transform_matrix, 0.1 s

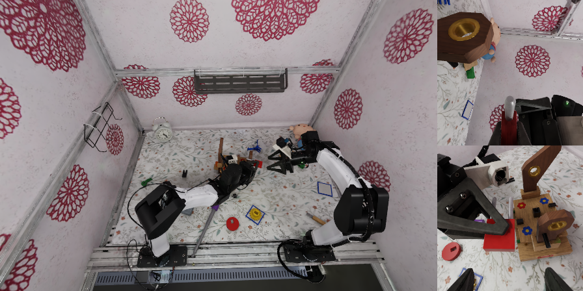R 316 -169 225, 17 85 -49, 94 -30 -19, 61. L 318 -108 215, 65 -75 -15, 13 -9 99, 12. Camera -133 65 891, 64 -1 -77, -3 -100 -1
right matrix: 0.307 0.936 0.172 0.316 0.429 -0.298 0.853 -0.169 0.849 -0.188 -0.493 0.225; gripper: 0.061
left matrix: 0.753 0.129 0.646 0.318 0.657 -0.090 -0.748 -0.108 -0.038 0.988 -0.153 0.215; gripper: 0.012

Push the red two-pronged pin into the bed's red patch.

right matrix: 0.310 0.935 0.172 0.315 0.426 -0.299 0.854 -0.169 0.850 -0.191 -0.491 0.226; gripper: 0.060
left matrix: 0.725 0.184 0.663 0.321 0.682 -0.060 -0.729 -0.116 -0.095 0.981 -0.169 0.211; gripper: 0.000
